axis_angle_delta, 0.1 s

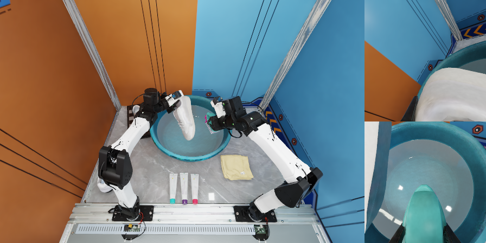R 361 -94 296, 60 36 -71, 41 -91 -11, 44. L 491 77 340, 65 -75 -15, -67 -46 -58, 16. Camera -124 57 882, 64 1 -77, 1 -100 0

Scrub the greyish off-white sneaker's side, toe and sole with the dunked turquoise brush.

right position: -1.0 0.5 5.4; rotation: 0.59 -0.68 0.42 14.2; gripper: 3.4
left position: 0.8 -3.2 -1.1; rotation: -0.38 -0.43 0.82 4.9; gripper: 0.0
